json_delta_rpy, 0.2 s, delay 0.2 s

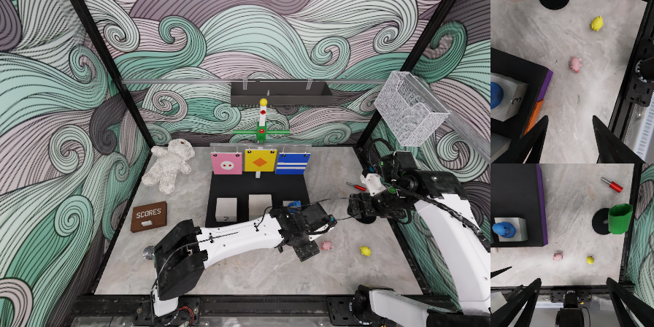R 236 -314 221, 25 0 -97, -1 -100 0, 96. L 175 -142 122, 14 -45 -88, -94 -34 2, 62. Camera -55 59 792, 65 0 -76, 0 -100 0

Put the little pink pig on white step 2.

{"right": {"position": {"x": -0.1, "y": -0.3, "z": 0.1}, "grip": 1.00}, "left": {"position": {"x": 4.1, "y": -14.1, "z": -16.6}, "rotation": {"roll": 0.0, "pitch": -0.3, "yaw": -0.4}, "grip": 0.65}}
